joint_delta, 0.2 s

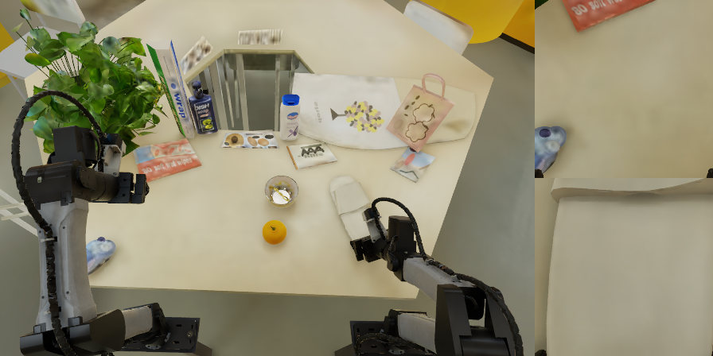R joints -1 74 18 1 -13 -17, 274 -281 14, 57 20 -80, 33 -94 0, 92. L joints 12 76 97 -84 5 11, 270 352 308, 46 0 -89, -1 -100 0, 93. Camera -100 10 945, 54 2 -84, 2 -100 -1

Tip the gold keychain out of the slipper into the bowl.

R496459509451497497501
